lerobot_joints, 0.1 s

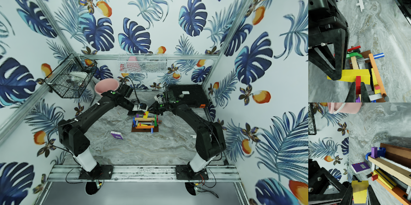R joints 22 99 77 -27 -48 42, 356 -28 204, 12 86 -50, 5 -51 -86, 23. L joints -22 105 99 -60 38 73, 323 16 220, -3 -68 -73, -95 24 -19, 8. Camera -56 -61 808, 63 0 -78, 0 -100 0
{"right_j1.pos": 21.9, "right_j2.pos": 99.1, "right_j3.pos": 76.9, "right_j4.pos": -26.9, "right_j5.pos": -47.8, "right_j6.pos": 41.5, "right_grip.pos": 24, "left_j1.pos": -21.6, "left_j2.pos": 105.1, "left_j3.pos": 99.0, "left_j4.pos": -60.4, "left_j5.pos": 38.1, "left_j6.pos": 73.3, "left_grip.pos": 8}

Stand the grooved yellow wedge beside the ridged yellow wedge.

{"right_j1.pos": 21.9, "right_j2.pos": 99.1, "right_j3.pos": 76.9, "right_j4.pos": -26.9, "right_j5.pos": -47.8, "right_j6.pos": 41.5, "right_grip.pos": 20, "left_j1.pos": -21.6, "left_j2.pos": 105.1, "left_j3.pos": 99.0, "left_j4.pos": -60.4, "left_j5.pos": 38.1, "left_j6.pos": 73.2, "left_grip.pos": 0}
